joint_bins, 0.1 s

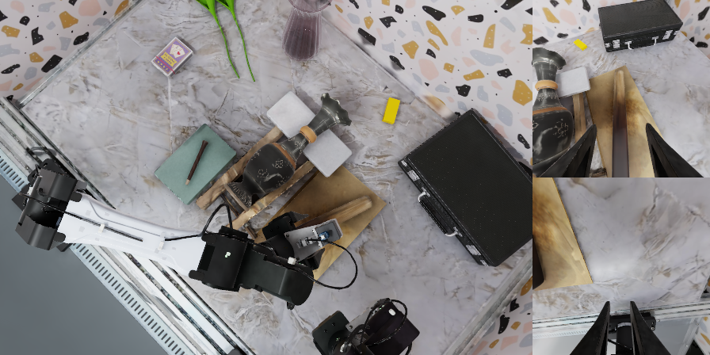R joints -3 77 56 -69 0 5, 212 -320 114, 1 -1 -100, -15 -99 1, 27. L joints -64 125 105 -32 -30 -32, 318 -155 138, 69 -26 -68, -36 -93 -1, 67. Camera 247 -101 872, 12 12 -99, 69 -72 0

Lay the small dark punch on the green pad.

128 128 128 128 128 128 73 128 128 128 128 128 128 175
